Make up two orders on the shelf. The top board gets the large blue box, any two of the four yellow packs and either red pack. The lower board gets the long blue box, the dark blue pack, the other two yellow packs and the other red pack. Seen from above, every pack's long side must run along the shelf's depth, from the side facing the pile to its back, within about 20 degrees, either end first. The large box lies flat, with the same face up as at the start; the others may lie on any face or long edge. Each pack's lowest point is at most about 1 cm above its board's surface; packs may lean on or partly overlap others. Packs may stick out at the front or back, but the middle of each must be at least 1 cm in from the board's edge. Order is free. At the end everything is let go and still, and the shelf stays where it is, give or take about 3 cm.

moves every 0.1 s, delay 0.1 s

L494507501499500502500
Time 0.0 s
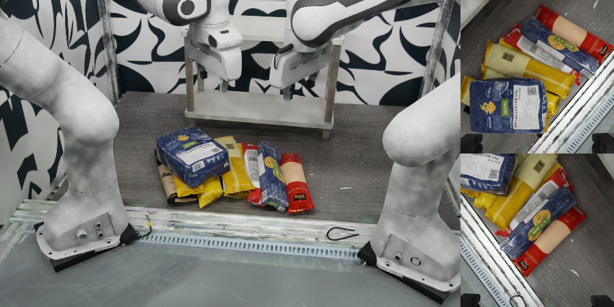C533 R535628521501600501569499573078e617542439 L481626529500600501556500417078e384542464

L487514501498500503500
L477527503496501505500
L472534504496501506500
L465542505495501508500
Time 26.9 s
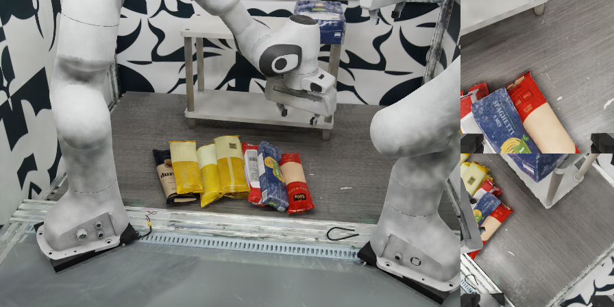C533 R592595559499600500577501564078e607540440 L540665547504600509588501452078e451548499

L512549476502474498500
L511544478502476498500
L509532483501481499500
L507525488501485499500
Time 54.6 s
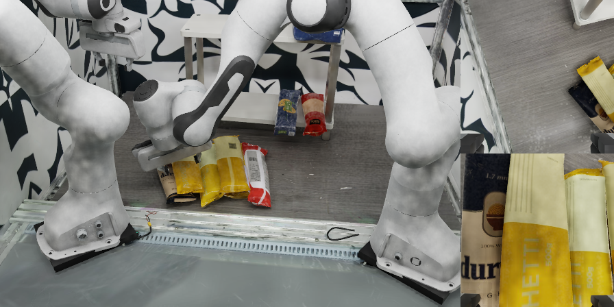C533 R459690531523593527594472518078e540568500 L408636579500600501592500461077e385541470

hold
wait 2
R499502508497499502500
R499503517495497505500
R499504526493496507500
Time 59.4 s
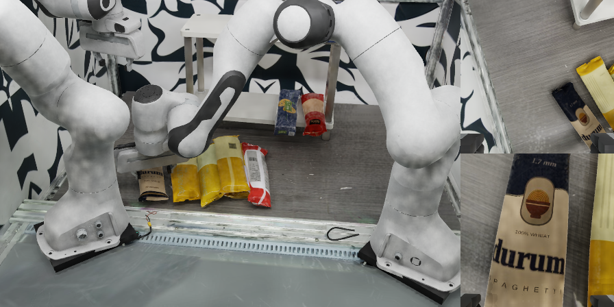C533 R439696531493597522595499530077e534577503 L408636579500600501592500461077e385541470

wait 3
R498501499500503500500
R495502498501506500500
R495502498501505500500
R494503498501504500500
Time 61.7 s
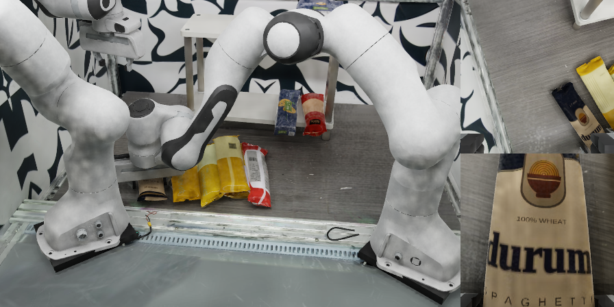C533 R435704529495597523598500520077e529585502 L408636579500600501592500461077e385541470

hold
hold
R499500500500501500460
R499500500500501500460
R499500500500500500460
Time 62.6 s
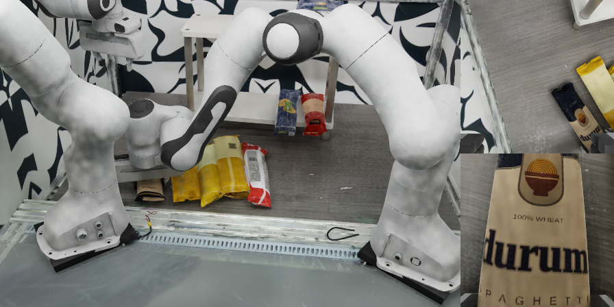C533 R435705529496597524598500519068e529584501 L408636579500600501592500461077e385541470

R500484500
R500469500
R501461500
R502456500
R502456500
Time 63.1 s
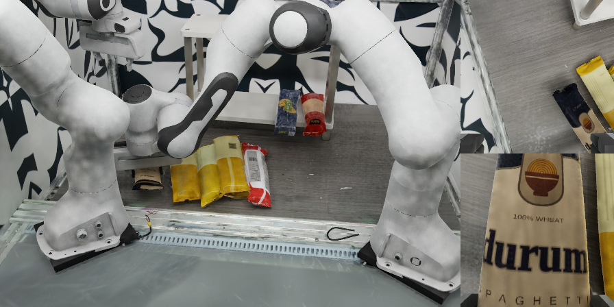C533 R434693529495597524598500519068e532578500 L408636579500600501592500461077e385541470

R501465500
R501475500
R501491500
R501496500
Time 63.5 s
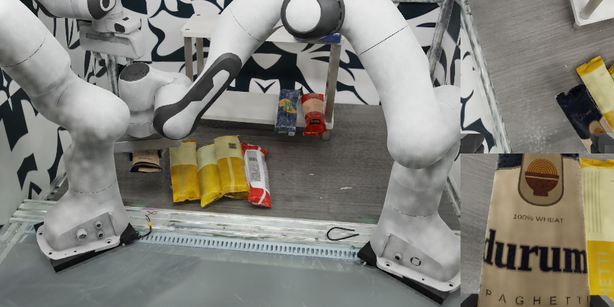C533 R434681529496597524598500519068e536571499 L408636579500600501592500461077e385541470

R501497500
R500497500
R500497501
R500497501
R500498500
hold
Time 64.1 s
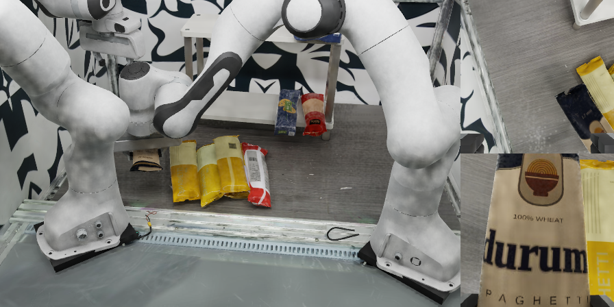C533 R434680529496597523598500519068e537571499 L408636579500600501592500461077e385541470

hold
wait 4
R508500507500501500490
R516500513500502500490
R531499524500503500490
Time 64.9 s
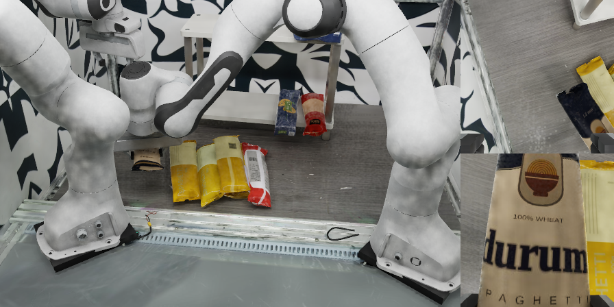C533 R436680531496597524598500518068e538570499 L408636579500600501592500461077e385541470

R538499529501504500490
R546500535501505500490
R548500538500505501490
R550500539500505501490
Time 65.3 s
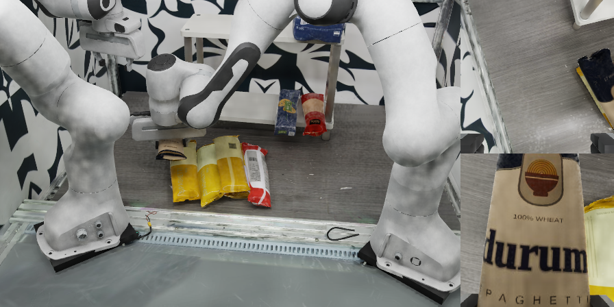C533 R453680544498597525599499511068e546564502 L408636579500600501592500461077e385541470

R551499539500506501490
R549500537500506501490
R548500537500505501490
R549501539500505500490
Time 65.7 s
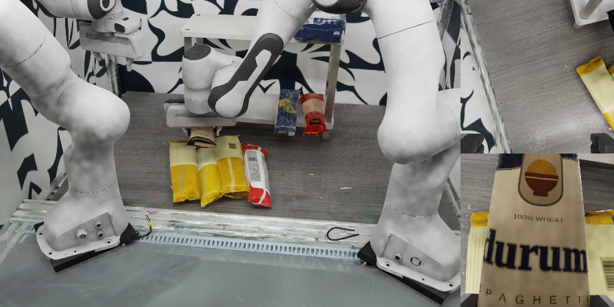C533 R475680561500597525600500501068e555559506 L408636579500600501592500461077e385541470

R550501539500505500490
R548501538500505501490
R547502537500506501490e513498506
R544502535500505500490e510499506
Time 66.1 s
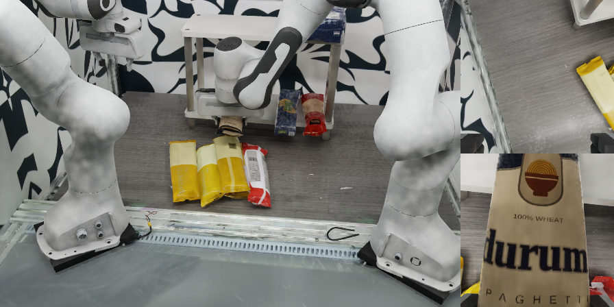C533 R496680578502597525600500493068e563558510 L408636579500600501592500461077e385541470

R538501531500504500490
R529505528500503501490
R524510529
R515514525
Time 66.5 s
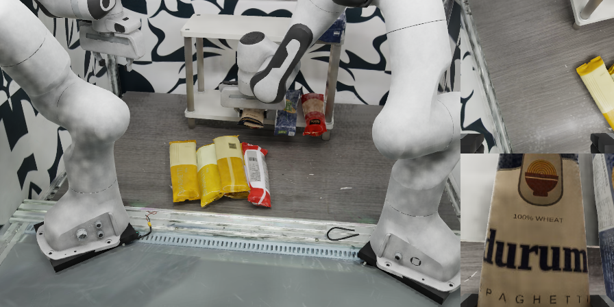C533 R513683593504597525599499487068e568559514 L408636579500600501592500461077e385541470

R509513522
R505508515
R503506511
R502503505
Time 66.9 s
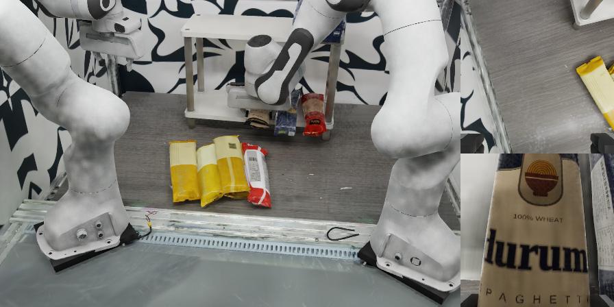C533 R516687599504597525599499487068e568563518 L408636579500600501592500461077e385541470

R500501503
hold
hold
hold
hold
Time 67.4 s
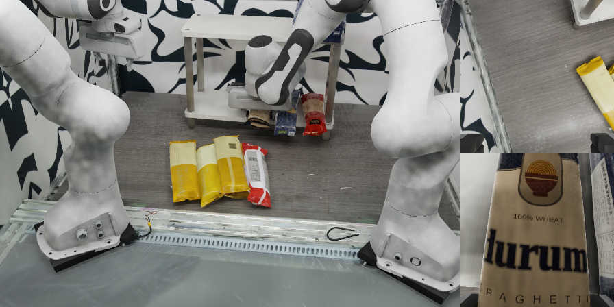C533 R517687600504597525599500487068e568564519 L408636579500600501592500461077e385541470

R499502501500501500514
R499503501500501500511
R498502500500500500511
hold
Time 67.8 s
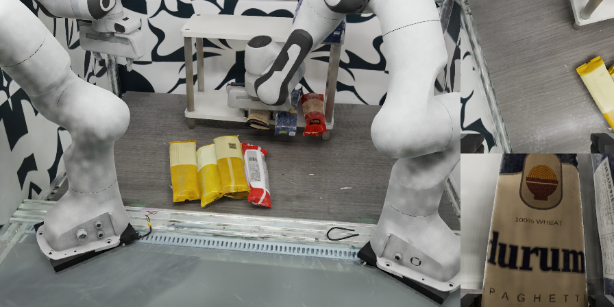C533 R516687600503597525599500486076e568564519 L408636579500600501592500461077e385541470

R501493496
R500484493
R498473479499499500500
R497470468498498500500
